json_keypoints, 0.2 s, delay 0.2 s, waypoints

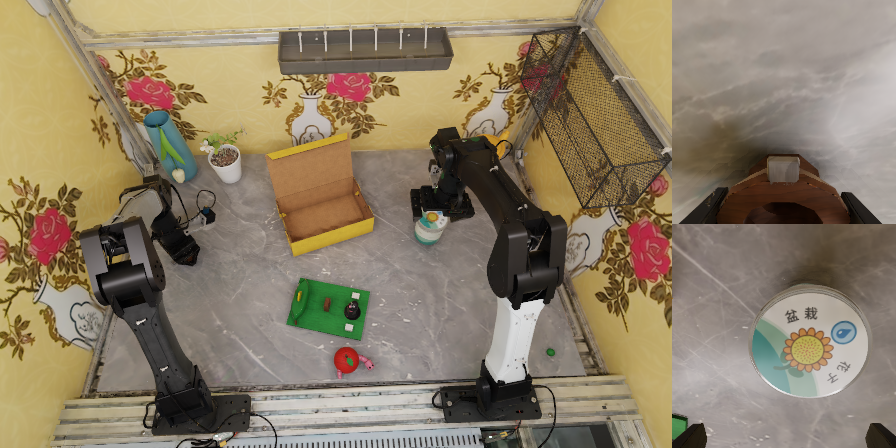R 401 -234 134, 6 8 -99, 0 -100 -8, 88. L 387 409 27, -2 0 -100, -72 -69 2, 60. Camera -122 11 919, 55 0 -84, -3 -100 -2
{"right": {"points": [394.2, -243.5, 253.7, 401.6, -179.9, 138.8, 401.2, -287.4, 129.9]}, "left": {"points": [389.6, 409.0, 146.7, 357.9, 381.3, 27.5, 415.7, 436.4, 26.0]}}

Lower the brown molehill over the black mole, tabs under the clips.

{"right": {"points": [372.0, -238.2, 260.0, 388.2, -157.2, 159.7, 408.9, -251.7, 136.2]}, "left": {"points": [386.0, 396.7, 202.0, 359.0, 372.9, 82.3, 409.5, 421.1, 81.7]}}
